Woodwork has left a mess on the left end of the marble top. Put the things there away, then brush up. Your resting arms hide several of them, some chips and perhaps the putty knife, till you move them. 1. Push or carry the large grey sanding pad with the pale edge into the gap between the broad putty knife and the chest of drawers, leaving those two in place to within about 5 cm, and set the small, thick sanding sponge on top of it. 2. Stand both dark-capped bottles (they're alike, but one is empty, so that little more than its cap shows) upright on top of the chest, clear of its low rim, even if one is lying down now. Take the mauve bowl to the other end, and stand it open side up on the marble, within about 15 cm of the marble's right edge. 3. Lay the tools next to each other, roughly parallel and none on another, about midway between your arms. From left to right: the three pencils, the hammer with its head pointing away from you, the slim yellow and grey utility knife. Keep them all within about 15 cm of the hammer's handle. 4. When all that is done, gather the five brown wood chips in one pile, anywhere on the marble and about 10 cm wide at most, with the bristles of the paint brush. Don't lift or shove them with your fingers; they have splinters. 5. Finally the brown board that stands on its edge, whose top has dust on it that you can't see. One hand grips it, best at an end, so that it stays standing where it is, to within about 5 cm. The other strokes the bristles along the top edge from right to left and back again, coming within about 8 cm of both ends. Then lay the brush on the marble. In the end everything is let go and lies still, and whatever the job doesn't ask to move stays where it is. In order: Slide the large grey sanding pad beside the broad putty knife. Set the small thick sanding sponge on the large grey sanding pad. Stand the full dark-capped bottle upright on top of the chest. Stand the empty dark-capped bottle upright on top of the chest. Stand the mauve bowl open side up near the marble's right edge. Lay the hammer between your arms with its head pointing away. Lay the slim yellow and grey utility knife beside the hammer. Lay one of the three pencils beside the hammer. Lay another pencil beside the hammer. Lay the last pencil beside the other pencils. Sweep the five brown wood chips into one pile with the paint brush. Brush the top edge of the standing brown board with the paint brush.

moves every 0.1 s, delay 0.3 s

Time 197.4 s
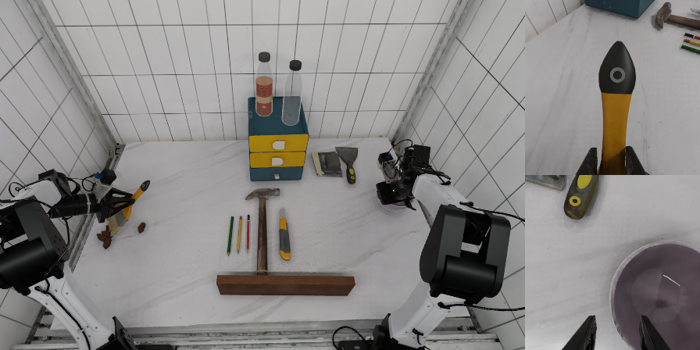C551 R596682384504587549598486517036 L401675374571551549555504417020

L508482493498500497490
L508482494498500497490
L508482494
L508482494
L508482495
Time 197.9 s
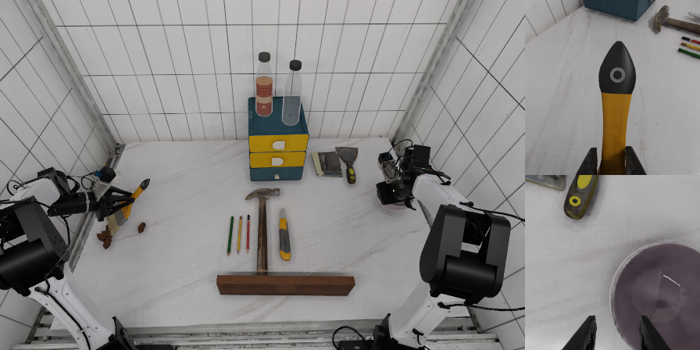C551 R596682384504587549598486517036 L401675374571551549555502417020

L508482495
L507483495
L506485495
L506487496
L506487496
L505487496
L505487496
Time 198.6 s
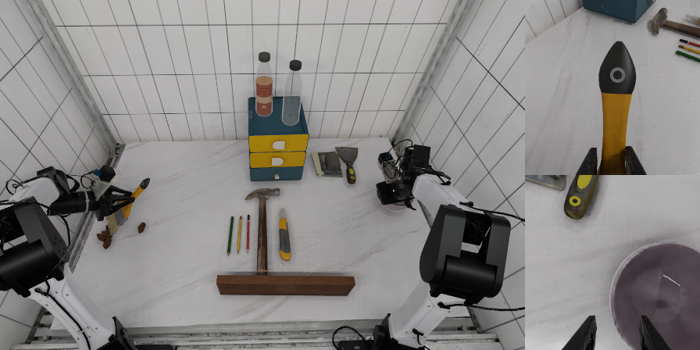C551 R596682384504587549598486517036 L402673374571551548555502417020

L505487496
L505487496
L505487497
L505488497
L504491498
L504495499
L503496499
L503496499
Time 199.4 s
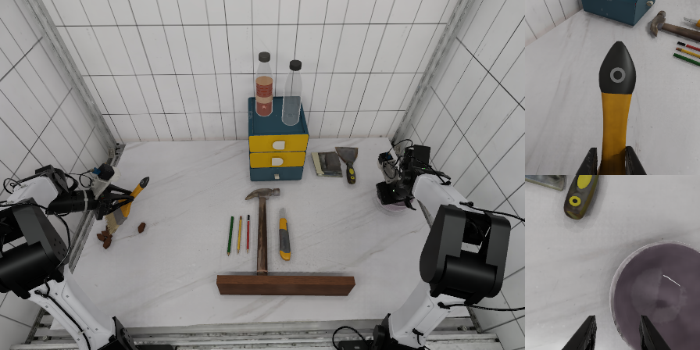C551 R596682384504587549598486517036 L402671373571551549555502417020

L503496499
L503496499
L511497502501500497490
L518498505503501495490
L527500509505502494490
L532503512505502492490
L541503514507502489490
L548501515508502487490
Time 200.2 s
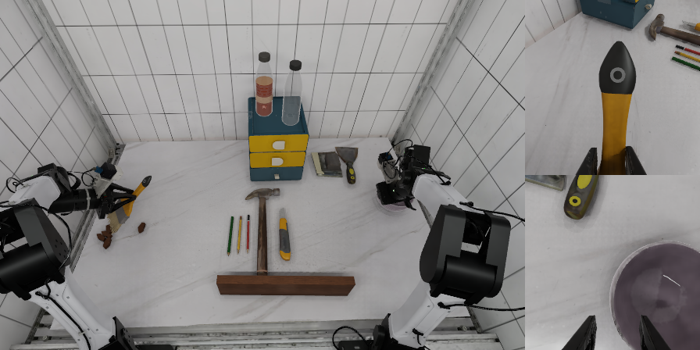C551 R596682384504587549598486517036 L406671374573549548554502416020

L550498511509504486490
L547494510510505486490
L532504508508503488490
L521517506506502490490
L509523505504501494490
